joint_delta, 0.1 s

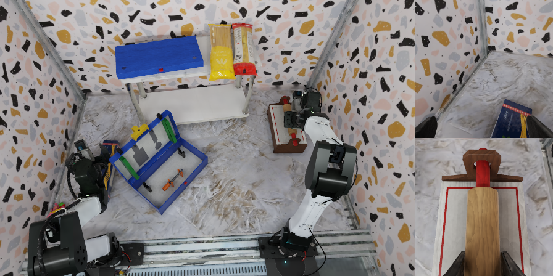R joints -14 110 80 -23 -7 -8, 486 -400 100, 61 -2 -79, -5 -100 -1, 37. L joints 11 74 17 45 -13 2, 349 412 143, 89 41 -21, 40 -91 -7, 95. Camera -121 -12 949, 53 -3 -85, -5 -100 0

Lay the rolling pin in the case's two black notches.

R502501501497505498463
